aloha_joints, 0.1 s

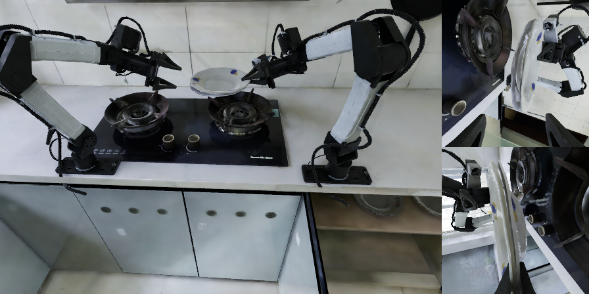R joints 27 84 55 -17 -64 49, 236 -113 574, -13 94 -32, 2 -32 -95, 7. L joints -31 71 48 -13 51 -63, 216 119 591, 4 -93 -37, 6 -36 93, 64. Camera -583 -101 997, 75 7 -66, 7 -100 -3
[-0.537, 1.244, 0.845, -0.226, 0.890, -1.105, 0.68, 0.466, 1.470, 0.961, -0.291, -1.110, 0.848, 0.07]

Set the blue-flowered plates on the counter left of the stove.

[-0.541, 1.222, 0.838, -0.200, 0.910, -1.107, 0.68, 0.466, 1.480, 0.957, -0.251, -1.166, 0.859, 0.00]
